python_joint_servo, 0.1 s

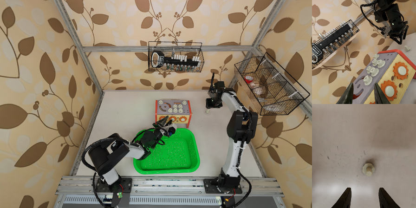R joints -4 125 110 -57 -2 -6, 501 -333 92, 31 1 -95, 4 -100 0, 43. L joints -51 97 31 75 -14 46, 313 -8 212, 80 -59 14, -35 -64 -68, 33. Camera -112 57 875, 63 2 -77, 1 -100 -1
right.servo_j([-0.066, 2.185, 1.927, -0.991, -0.028, -0.097])
right.gripper.move(0.043)
left.servo_j([-0.881, 1.687, 0.532, 1.313, -0.240, 0.797])
left.gripper.move(0.033)

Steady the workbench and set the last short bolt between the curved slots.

right.servo_j([-0.085, 2.230, 1.980, -1.050, -0.021, -0.083])
left.gripper.move(0.034)
